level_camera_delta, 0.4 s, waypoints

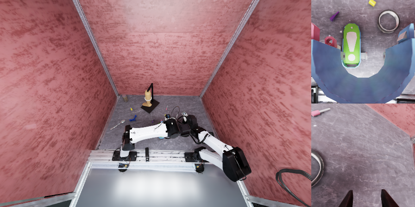R 312 749 444, 7 54 84, 85 -47 23, 36. L 103 647 275, 1 88 47, 99 -6 9, 14. Camera 873, 1 77 64, 100 -1 0

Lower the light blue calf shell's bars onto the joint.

R500500500500500500501 L496503500501499504486
